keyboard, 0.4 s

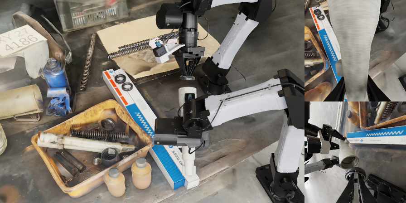R 106 809 919, 0 83 -56, -42 51 75, 10. L 104 909 765, 2 75 67, 100 -1 -2, 44. Camera 1058, 0 71 70, 100 0 0

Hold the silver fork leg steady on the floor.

R> z14 L> x44
